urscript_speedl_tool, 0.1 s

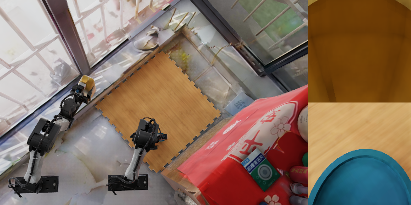R 219 1666 77, 63 77 4, 7 -1 -100, 93. L -191 1489 355, 43 23 87, 90 0 -44, 61. Camera 1747, 12 98 17, 99 -12 0

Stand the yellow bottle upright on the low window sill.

speedl(in_tool([0.000, 0.000, 0.000, 0.00, 0.00, 0.00]), a=5) # right
rq_move(1) # right
speedl(in_tool([0.000, 0.000, 0.000, 0.01, 0.01, -0.02]), a=5) # left
rq_move(199) # left
